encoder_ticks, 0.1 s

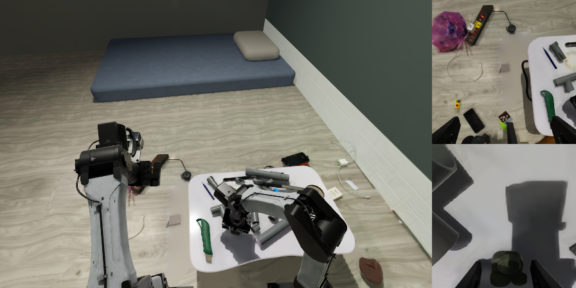R joints 41 103 60 -47 0 58, 225 -33 15, -1 0 -100, -30 -95 0, 53. L joints 13 76 98 -84 7 12, 274 272 313, 48 -1 -88, -1 -100 1, 95. Camera -103 72 847, 69 -4 -72, -4 -100 2
2512,3225,2730,1514,2046,2710,53,2195,2912,3160,1096,2129,2179,95

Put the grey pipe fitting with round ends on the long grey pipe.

2512,3225,2730,1514,2046,2710,48,2195,2912,3160,1096,2129,2179,95
